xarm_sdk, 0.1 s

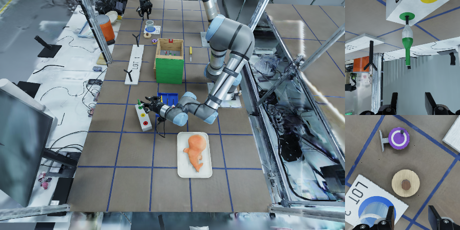R 704 -390 190, 1 0 -100, 83 56 1, 46. L 614 584 212, 75 -59 -31, 62 78 -1, 39. Camera 455 1131 1014, -2 -48 -87, -100 -1 3
right.set_servo_cartesian([703.7, -390.3, 189.6, 179.6, 0.1, 124.0])
right.set_gripper_position(459)
left.set_servo_cartesian([614.4, 584.2, 211.9, -178.8, 72.1, 142.8])
left.set_gripper_position(391)

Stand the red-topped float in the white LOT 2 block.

right.set_gripper_position(462)
left.set_servo_cartesian([608.6, 581.5, 198.5, -156.9, 67.7, 164.9])
left.set_gripper_position(389)
